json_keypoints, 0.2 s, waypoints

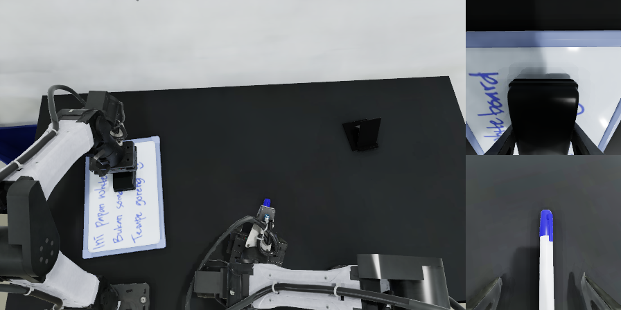R 130 -48 38, 61 -20 -77, -31 -95 0, 80. L 313 285 31, -3 0 -100, 8 -100 0, 54. Camera 55 17 807, 34 -2 -94, -5 -100 0
{"right": {"points": [57.0, -23.9, 130.3, 145.3, -0.5, 37.9, 114.6, -95.3, 38.3]}, "left": {"points": [316.5, 285.1, 151.2, 316.3, 248.2, 31.2, 310.7, 322.3, 31.4]}}

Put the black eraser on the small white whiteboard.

{"right": {"points": [57.8, -24.9, 129.3, 146.2, -1.9, 36.8, 115.1, -97.2, 37.7]}, "left": {"points": [316.5, 285.1, 151.2, 316.0, 250.4, 31.2, 310.7, 319.8, 31.3]}}
